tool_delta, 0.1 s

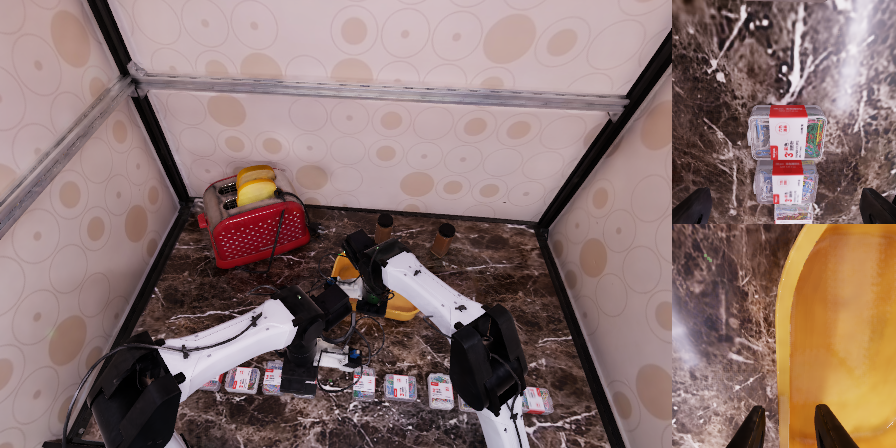R 99 793 418, 2 99 14, 22 -14 96, 30. L -56 768 260, -2 100 -2, -8 -2 -100, 93. Camera 859, 1 76 65, 100 -2 0

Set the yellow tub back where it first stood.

R498498500501499500501 L500500500500500500501
